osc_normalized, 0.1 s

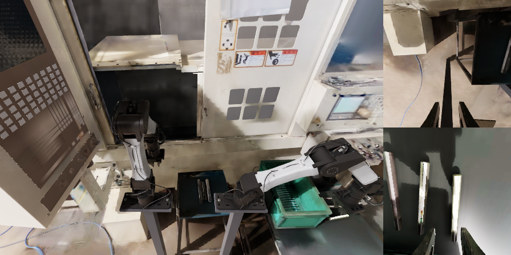R 26 -681 57, 1 -6 -100, -98 -20 0, 33. L 233 199 127, 4 1 -100, 6 -100 0, 26. Camera -410 1 890, 78 1 -62, 1 -100 0

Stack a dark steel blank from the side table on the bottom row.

[-0.007, 0.004, -0.023, 0.005, 0.001, -0.004, 0.29, 0.000, 0.000, 0.000, 0.000, 0.000, 0.000, 0.43]
